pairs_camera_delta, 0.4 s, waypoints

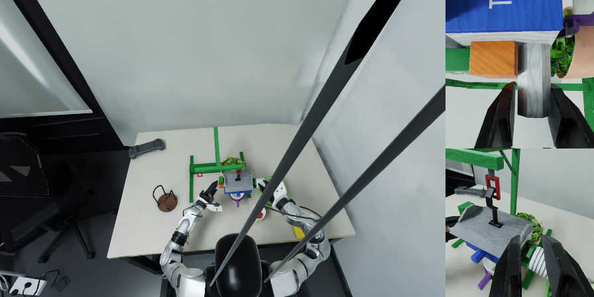R 158 142 808, -50 -54 68, 85 -47 25, 18. L -27 166 938, 55 -69 47, 3 58 81, 24. Camera 1023, -1 -62 -78

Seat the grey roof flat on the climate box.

R: position x=+0 y=+0 z=+0 rotation rx=-0.5 ry=-0.2 rz=+0.3 grip=+1 | L: position x=+0 y=+8 z=+5 rotation rx=+0.0 ry=-0.5 rz=+0.4 grip=-24
